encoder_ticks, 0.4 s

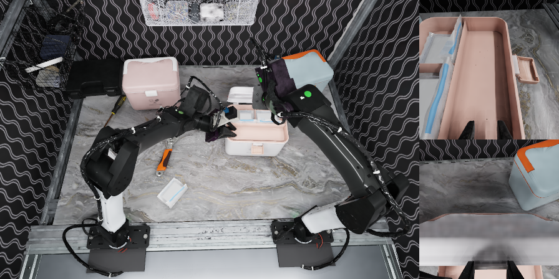R joints 30 85 90 -55 23 24, 368 -172 287, 70 -4 -71, -6 -100 0, 31. L joints -36 111 77 -12 46 39, 320 -80 140, -4 -86 -50, -100 6 -2, 25. Camera -99 17 897, 46 -2 -89, -3 -100 1
2386,3019,3074,1424,2310,2326,31,1639,3313,2926,1911,2576,2486,25

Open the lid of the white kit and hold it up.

2314,3194,3312,1350,2245,2273,27,1637,3335,2914,1922,2562,2489,24
